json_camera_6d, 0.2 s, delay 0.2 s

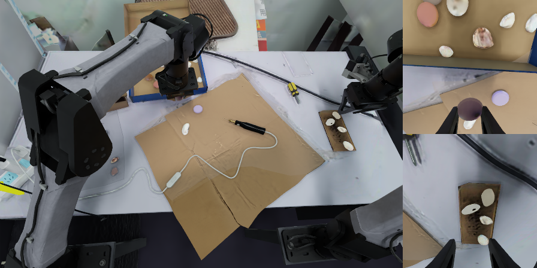R 436 -71 573, -3 42 91, 100 -6 6, 42. L -69 -117 596, -7 28 96, 97 -19 13, 28. Camera 564, 3 -43 -90
{"right": {"position": [0.436, -0.071, 0.573], "rotation": [-0.078, -0.907, 0.414, 0.996, -0.058, 0.062], "gripper": 0.042}, "left": {"position": [-0.069, -0.117, 0.596], "rotation": [-0.222, -0.940, 0.260, 0.972, -0.195, 0.128], "gripper": 0.028}}

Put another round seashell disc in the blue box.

{"right": {"position": [0.436, -0.071, 0.573], "rotation": [-0.080, -0.906, 0.415, 0.996, -0.059, 0.063], "gripper": 0.041}, "left": {"position": [-0.122, -0.163, 0.585], "rotation": [-0.104, -0.965, 0.240, 0.995, -0.100, 0.029], "gripper": 0.025}}
